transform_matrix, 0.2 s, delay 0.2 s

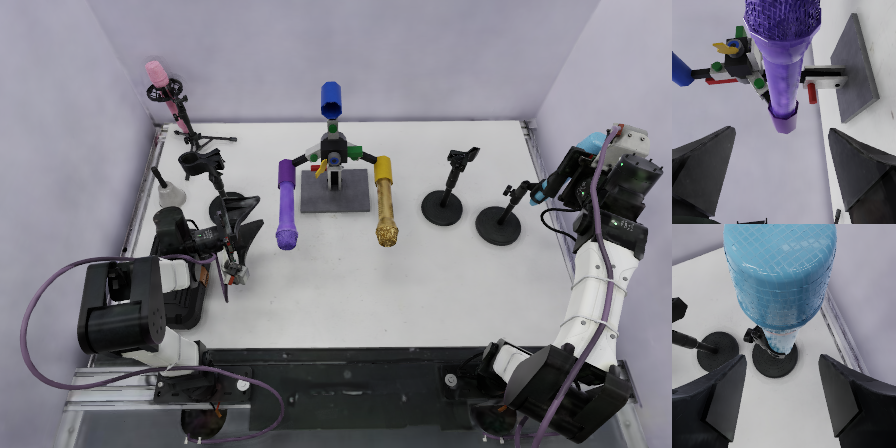R 322 -445 291, 88 -23 -42, -31 -94 -12, 65. L 336 195 170, 34 -94 -7, -7 5 -100, 87. Camera -157 12 948, 51 1 -86, -1 -100 -1
right matrix: 0.371 -0.310 0.875 0.322 -0.239 -0.943 -0.233 -0.445 0.897 -0.122 -0.424 0.291; gripper: 0.065
left matrix: -0.937 -0.074 0.342 0.336 -0.346 0.050 -0.937 0.195 0.052 -0.996 -0.073 0.170; gripper: 0.087

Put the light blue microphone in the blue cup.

right matrix: 0.364 -0.317 0.876 0.346 -0.242 -0.940 -0.239 -0.453 0.899 -0.125 -0.419 0.277
left gripper: 0.088
